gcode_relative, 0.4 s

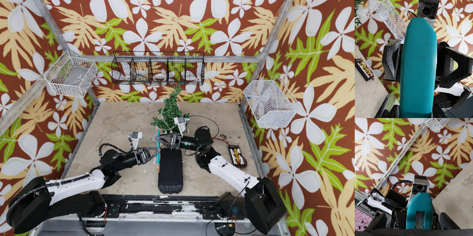R 227 -4 315, 15 98 10, 63 -1 -77, 63. L 186 4 280, 28 -94 20, -53 2 85, 32. Camera -141 -85 890, 64 1 -77, 1 -100 0

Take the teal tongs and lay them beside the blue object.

T1 G91 G1 X-1.4 Y-0.2 Z-0.1 A0.1 B-0.2 C0.2 S65.0
T2 G91 G1 X-0.1 Y0.3 Z0.0 A0.0 B0.0 C0.0 S0.0
